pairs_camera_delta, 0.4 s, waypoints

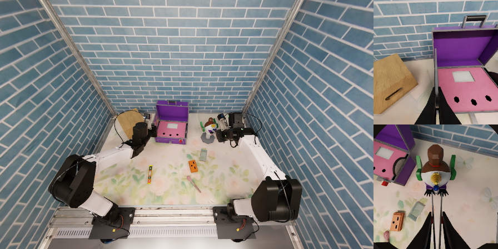R 196 60 755, -20 8 98, 95 -23 21, 20. L -220 3 810, 9 -48 87, 100 8 -6, 4. Camera 801, 1 -64 -77

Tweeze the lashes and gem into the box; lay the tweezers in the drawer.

R: position x=-2 y=+1 z=+6 rotation rx=-0.3 ry=+0.1 rz=+0.1 grip=-1 | L: position x=-2 y=+29 z=+40 rotation rx=-3.8 ry=-1.3 rz=+0.4 grip=-4
